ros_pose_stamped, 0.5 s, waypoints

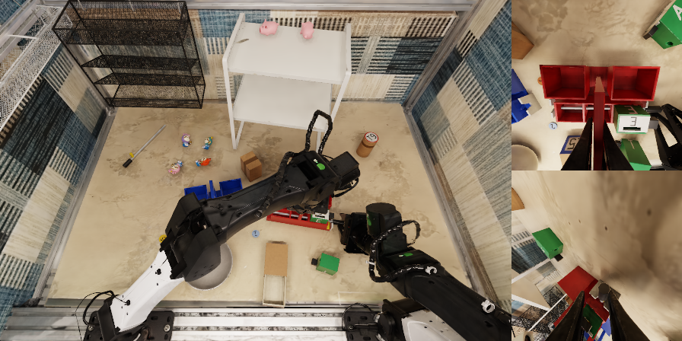R 255 -237 40, 64 21 -74, -76 15 -63, 33. L 287 -120 90, 24 -3 -97, -17 -98 -1, 8. Camera -2 0 744, 52 1 -86, 0 -100 -1
right_pose: {position: {x: 0.2546, y: -0.2372, z: 0.0396}, orientation: {x: -0.635, y: 0.682, z: -0.154, w: 0.329}}
right_gripper: {position: 0.0328}
left_pose: {position: {x: 0.2874, y: -0.1198, z: 0.0897}, orientation: {x: 0.989, y: -0.087, z: 0.121, w: 0.005}}
left_gripper: {position: 0.0083}

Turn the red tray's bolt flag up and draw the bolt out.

right_pose: {position: {x: 0.2495, y: -0.2368, z: 0.0284}, orientation: {x: -0.636, y: 0.685, z: -0.148, w: 0.323}}
right_gripper: {position: 0.0319}
left_pose: {position: {x: 0.2870, y: -0.1206, z: 0.0952}, orientation: {x: 0.988, y: -0.089, z: 0.123, w: 0.012}}
left_gripper: {position: 0.0000}
